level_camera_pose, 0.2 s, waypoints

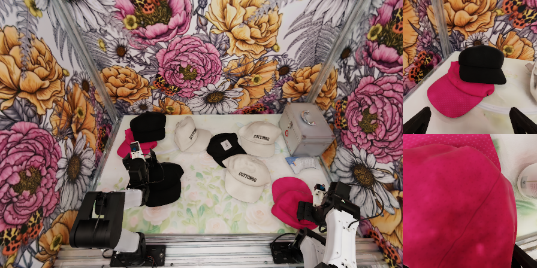R 426 812 254, 8 97 22, 94 0 -33, 87. L -290 732 516, -28 21 94, 96 2 29, 93. Camera 866, -1 76 65, 100 1 0
R606703313508597522594500467087 L427683379472521594596502529093

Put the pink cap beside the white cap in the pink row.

R606704314508597523595500467093
